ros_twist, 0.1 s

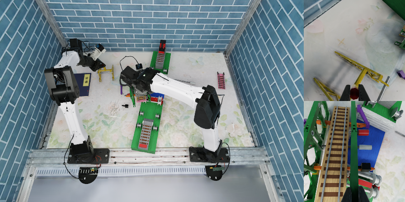R 308 18 176, 53 -7 -85, 17 -97 19, 11. L 531 287 105, 42 -55 -72, -75 -66 7, 13. Camera -171 13 890, 49 -3 -87, -1 -100 2

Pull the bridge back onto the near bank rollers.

right_twist: {linear: {x: 0.000, y: 0.000, z: 0.000}, angular: {x: 0.00, y: 0.00, z: 0.00}}
right_gripper: {position: 0.000}
left_twist: {linear: {x: 0.011, y: 0.001, z: 0.013}, angular: {x: 0.01, y: -0.03, z: 0.00}}
left_gripper: {position: 0.000}
